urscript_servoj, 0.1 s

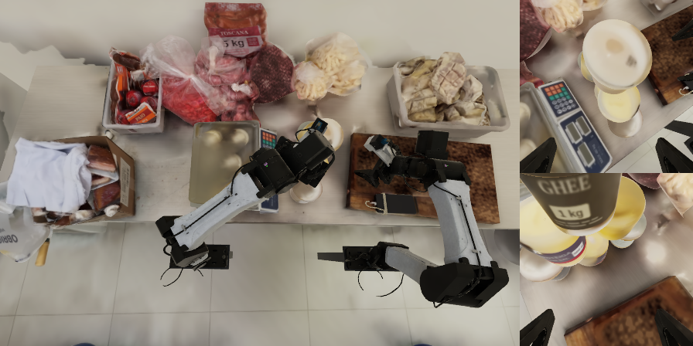R joints -6 74 63 -54 -38 -53, 297 -238 205, 39 58 -72, 82 -57 -1, 94. L joints -57 101 116 -71 -14 -18, 265 -23 316, 50 -33 -80, -56 -83 -1, 94. Camera 16 89 954, 30 1 -95, 1 -100 -1
servoj([-0.1112, 1.2972, 1.1002, -0.9489, -0.6612, -0.9303]) # right
rq_move(1) # right
servoj([-0.9902, 1.7542, 2.0250, -1.2385, -0.2365, -0.3221]) # left
rq_move(1) # left

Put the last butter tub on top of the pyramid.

rq_move(0) # right
servoj([-0.9897, 1.7612, 2.0274, -1.2423, -0.2318, -0.3213]) # left
rq_move(0) # left
